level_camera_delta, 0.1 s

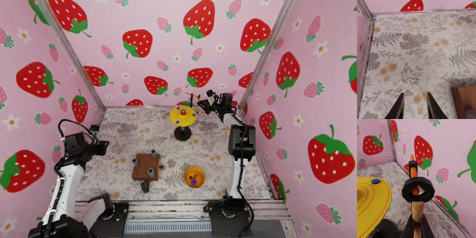R 133 678 698, -83 17 52, 53 0 85, 11. L -407 694 410, 6 66 74, 100 0 -8, 31. Camera 898, -1 77 64, 100 1 0

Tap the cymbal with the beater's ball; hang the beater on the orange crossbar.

R497499500500499500493 L500500500500500500501
